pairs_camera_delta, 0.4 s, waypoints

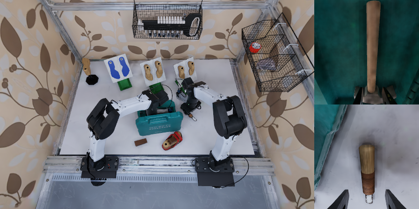R 193 39 993, 2 47 88, 78 -56 28, 52. L -28 89 973, 1 47 88, 16 87 -47, 27. Camera 947, -2 -47 -88

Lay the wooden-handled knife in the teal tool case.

R: position x=+0 y=+5 z=+15 rotation rx=+0.1 ry=-0.9 rz=-1.7 grip=+1 | L: grip=+1
